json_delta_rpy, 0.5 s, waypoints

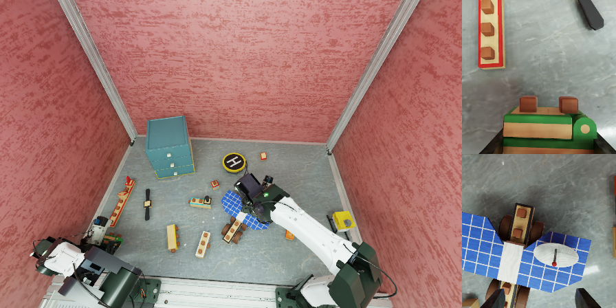R 263 -133 165, 38 -4 -93, -30 -95 -8, 63. L 136 420 67, 55 -10 -83, -14 -99 3, 63. Camera -78 -48 896, 63 3 -77, 6 -100 1

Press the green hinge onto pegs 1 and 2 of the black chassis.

{"right": {"position": {"x": 12.1, "y": 64.9, "z": 17.0}, "rotation": {"roll": 13.3, "pitch": 2.2, "yaw": 18.5}, "grip": 0.66}, "left": {"position": {"x": 27.7, "y": -75.2, "z": 38.7}, "rotation": {"roll": -3.0, "pitch": -12.2, "yaw": -15.7}, "grip": 0.23}}
